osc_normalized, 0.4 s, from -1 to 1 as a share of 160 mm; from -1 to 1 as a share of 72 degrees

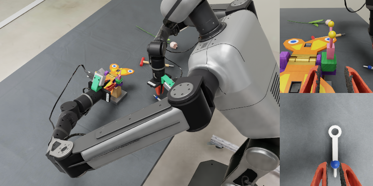R 240 -91 48, -16 10 -98, 30 95 5, 14. L 396 64 160, -7 -98 -19, -100 8 -1, 25. Camera -115 694 983, 34 -58 -74, -86 -50 0

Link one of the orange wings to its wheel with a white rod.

[-0.005, 0.013, -0.039, 0.004, -0.037, 0.004, 0.73, 0.000, 0.000, 0.000, 0.000, 0.000, 0.000, 0.47]
